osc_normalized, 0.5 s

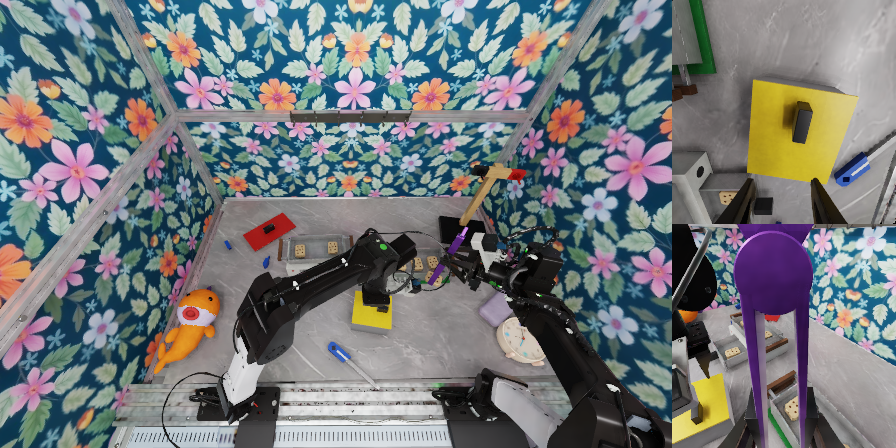R 299 -231 253, 58 80 -17, 81 -58 4, 33. L 236 -46 135, 4 -10 -99, -100 2 -4, 42. Camera -44 63 804, 63 0 -77, 0 -100 0

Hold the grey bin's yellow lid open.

[0.002, 0.001, 0.001, -0.001, -0.009, -0.005, 0.42, -0.054, -0.114, -0.078, 0.050, 0.034, -0.096, 0.10]
